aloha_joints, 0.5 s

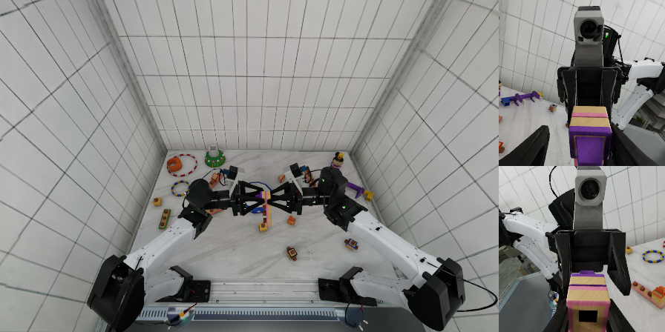R joints 38 67 53 6 -58 13, 206 -8 344, -1 100 -7, 94 -2 -34, 31. L joints -28 66 40 37 58 -28, 215 25 344, 6 -99 9, -95 -3 32, 51. Camera -129 61 893, 65 0 -76, 0 -100 0
[-0.497, 1.158, 0.693, 0.644, 1.004, -0.483, 0.56, 0.660, 1.175, 0.932, 0.100, -1.016, 0.228, 0.33]

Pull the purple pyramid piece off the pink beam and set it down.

[-0.492, 1.160, 0.692, 0.618, 1.121, -0.484, 0.00, 0.653, 1.169, 0.931, 0.106, -1.013, 0.227, 0.00]
